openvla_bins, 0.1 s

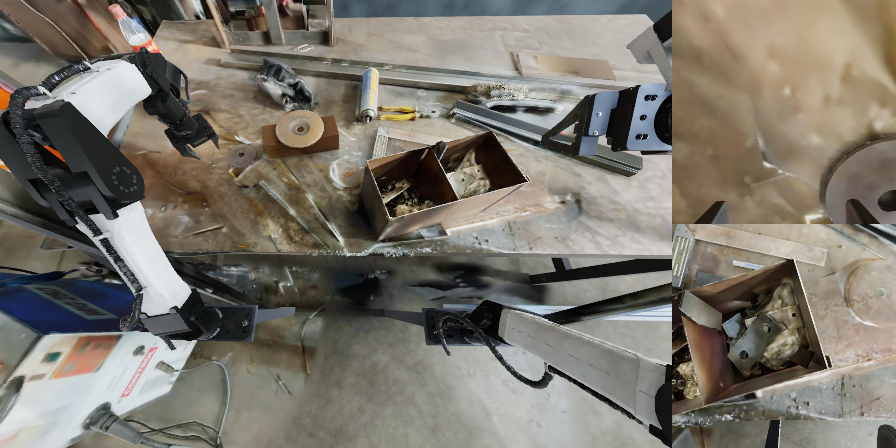R 362 -125 303, 2 -16 99, 100 0 -2, 94. L -388 -221 624, -4 26 96, 80 -57 19, 60. Camera 554, -2 -36 -93

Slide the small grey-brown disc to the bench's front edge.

128 128 128 128 128 128 255 134 121 132 134 130 138 164
